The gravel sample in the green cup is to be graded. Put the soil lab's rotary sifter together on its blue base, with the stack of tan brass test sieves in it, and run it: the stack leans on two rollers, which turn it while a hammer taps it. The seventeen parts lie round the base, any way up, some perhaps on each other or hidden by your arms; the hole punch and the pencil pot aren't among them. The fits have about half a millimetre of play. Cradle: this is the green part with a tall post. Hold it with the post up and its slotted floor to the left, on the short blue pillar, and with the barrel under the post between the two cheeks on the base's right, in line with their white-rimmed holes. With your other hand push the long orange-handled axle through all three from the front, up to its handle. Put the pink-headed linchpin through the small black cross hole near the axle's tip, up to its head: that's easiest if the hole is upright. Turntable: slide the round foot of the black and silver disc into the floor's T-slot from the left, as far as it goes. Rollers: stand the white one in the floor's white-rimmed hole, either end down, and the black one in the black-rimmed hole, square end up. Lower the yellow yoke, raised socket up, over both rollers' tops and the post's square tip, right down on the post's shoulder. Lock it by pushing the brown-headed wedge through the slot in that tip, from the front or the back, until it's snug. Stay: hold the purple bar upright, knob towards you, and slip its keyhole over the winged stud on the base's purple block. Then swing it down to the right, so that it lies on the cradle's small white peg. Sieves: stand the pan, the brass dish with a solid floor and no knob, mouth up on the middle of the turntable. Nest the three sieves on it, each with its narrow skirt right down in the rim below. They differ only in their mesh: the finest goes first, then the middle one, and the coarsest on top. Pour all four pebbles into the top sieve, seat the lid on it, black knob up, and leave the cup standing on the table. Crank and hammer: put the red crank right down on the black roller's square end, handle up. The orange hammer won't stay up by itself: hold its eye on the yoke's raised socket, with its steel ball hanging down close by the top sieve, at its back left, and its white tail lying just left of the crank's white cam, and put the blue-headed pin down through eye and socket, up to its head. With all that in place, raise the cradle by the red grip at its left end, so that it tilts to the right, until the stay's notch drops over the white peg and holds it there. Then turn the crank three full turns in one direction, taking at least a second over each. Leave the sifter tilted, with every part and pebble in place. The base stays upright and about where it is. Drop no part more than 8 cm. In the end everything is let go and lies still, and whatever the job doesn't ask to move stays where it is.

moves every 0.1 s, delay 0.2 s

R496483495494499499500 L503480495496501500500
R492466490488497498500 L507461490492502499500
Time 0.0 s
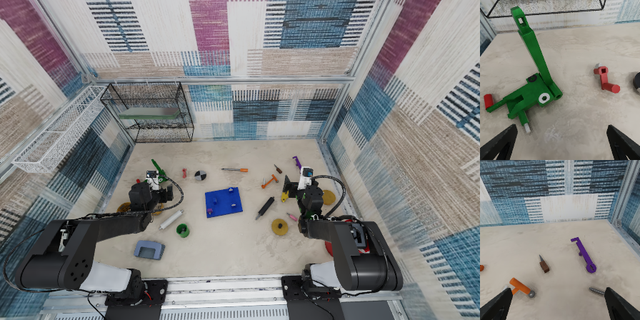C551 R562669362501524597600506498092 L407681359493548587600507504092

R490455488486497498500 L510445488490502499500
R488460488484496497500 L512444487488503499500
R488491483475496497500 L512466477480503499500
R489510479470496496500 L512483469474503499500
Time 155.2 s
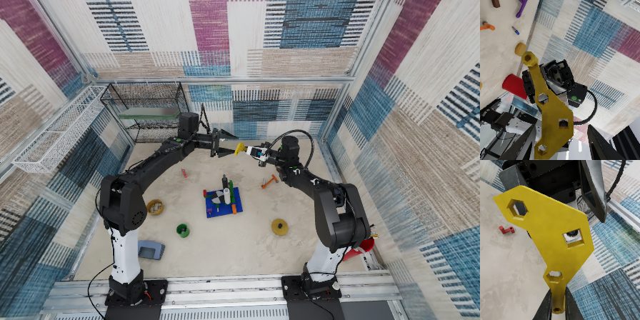C551 R504641378412511546529435570011 L497628371599515499514412545052

L509504499
L506502499
L504501499
L502499499
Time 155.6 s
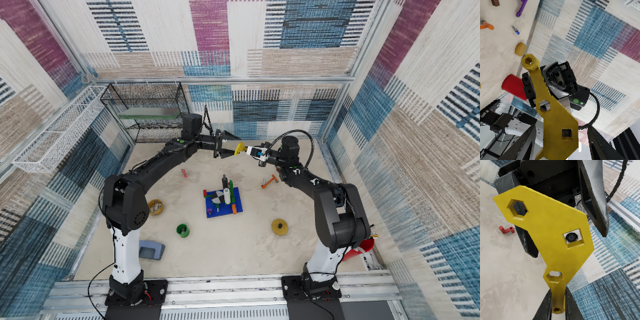C551 R504641378412511546529435570011 L500629370599515499514412546052

L502499499
L502499499
L502499498
L501499498
L501500499
hold
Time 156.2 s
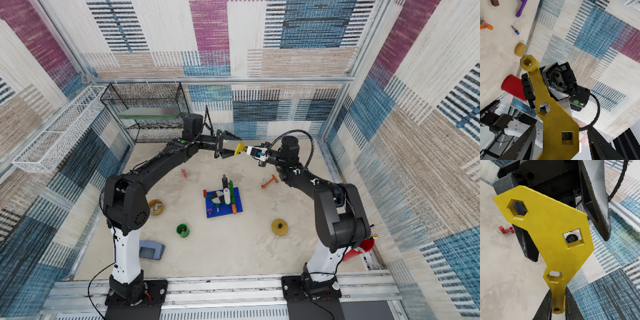C551 R504641378412511546529435570011 L500629370599515499514412546052

hold
L500500500500500500460
L500500500500500500460
L500500500500500500466
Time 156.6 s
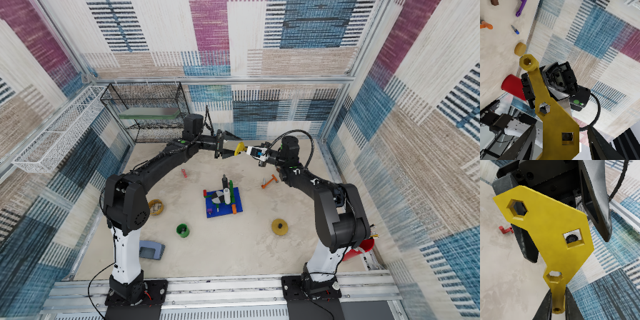C551 R504641378412511546529435570011 L500629370599515499514412546043

L500500500500500500466
L500500500500500500466
hold
hold
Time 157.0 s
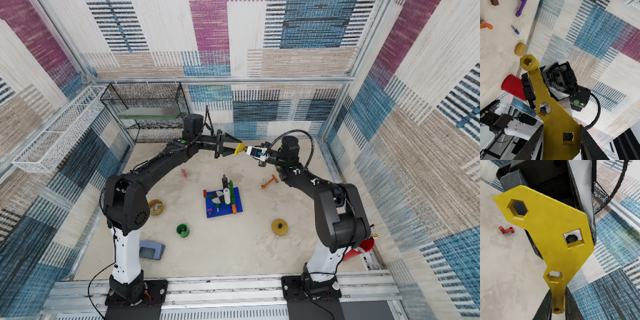C551 R504641378412511546529435570011 L500629370599515499514412546034

hold
hold
R500500500500500500514
R500500500500500500513
R500500500500500500511
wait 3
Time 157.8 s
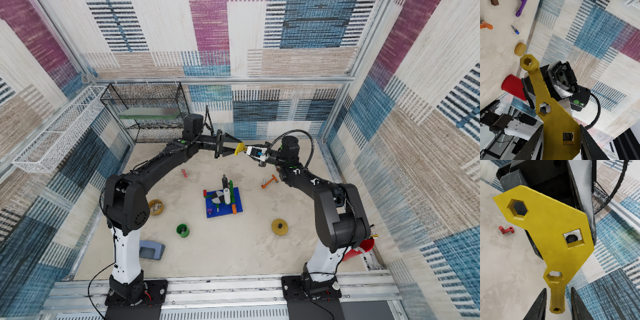C551 R504641378412511546529435570023 L500629370599515499514412546034

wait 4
R512500491498498500500
R525501482497497500500
R525501481497497500500
R529501473492497502500
R527502467487495503500
R520506471486495503500
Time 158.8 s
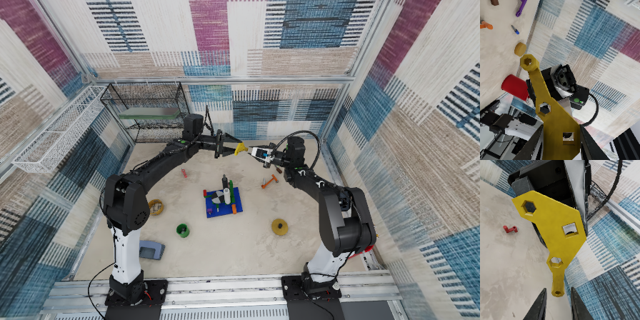C551 R509639375411511545528435571023 L500629370599515499514412546034

R518505468481494504500
R515507464476493505500
R516509456471492506500
R518509453469492507500
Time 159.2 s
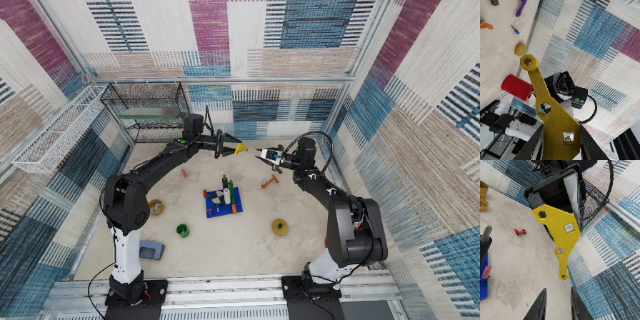C551 R515637368410513541526442577023 L500629370599515499514412546034

R517509452469492508500 L497506496502499508490
R517510452468492508500 L494511493504498516490
R516509452469491508500 L492513489507497522490
R516506451470491508500 L490518486508497525490
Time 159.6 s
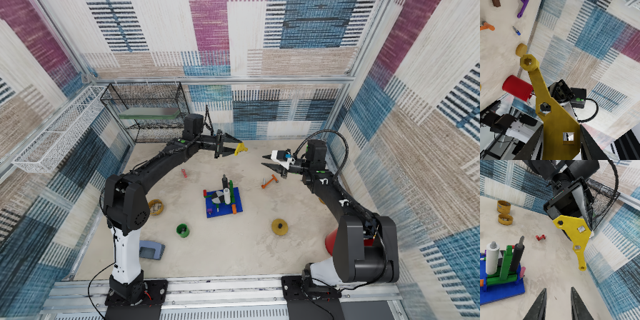C551 R521636357407516533524461589023 L500629370598518500516412545034

R516498455472491509500 L488522484507497527490
R515495456472492510500 L486520483508497528490
R510500465476494509500 L485514483509498527490
R505504472480496508500 L484513483510498528490
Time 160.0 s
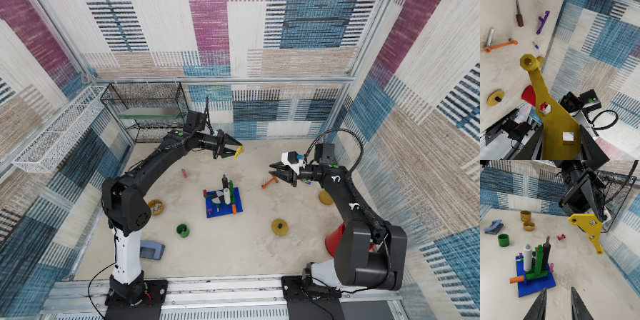C551 R526635347405519523520482596023 L499631368592538505533413538034

R502501478485498508500 L484511483510498528490
R500498484490499507500 L483510483510497528490
R501497491493500506500 L482509483510497527490
R501497495493501506500 L480508484510497528490
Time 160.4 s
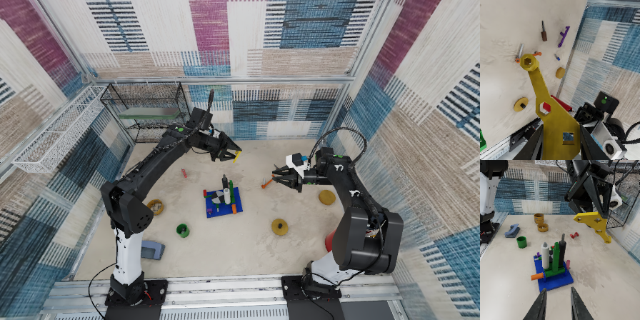C551 R528637340403520515515495599023 L498634364579560513555422529034

R502498498494501506500 L479502484511497527490
R502498499494501505500 L478497485513497527490
R501500499495501504500 L478500485512496527490
R500499499498500502500 L476499485512496527490
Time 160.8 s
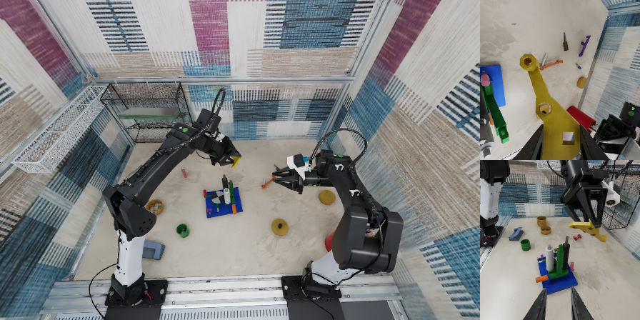C551 R528636339403517515515498599023 L496638360563575520571433524034

R499498499 L475494485513496526490
L475492486513496526490
L474490486513496526490
L474490487513496527490
